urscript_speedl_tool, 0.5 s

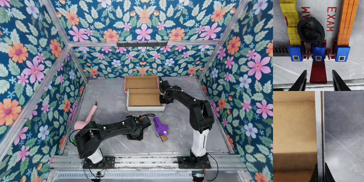R 216 847 533, 0 97 26, 100 0 -1, 10. L -21 861 251, 1 100 1, 99 -1 -10, 44. Camera 910, -1 79 61, 100 2 0

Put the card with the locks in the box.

speedl(in_tool([0.000, 0.000, 0.000, 0.00, 0.00, 0.00]), a=5) # right
rq_move(255) # right
speedl(in_tool([-0.003, 0.000, 0.000, 0.00, 0.00, 0.00]), a=5) # left
rq_move(137) # left
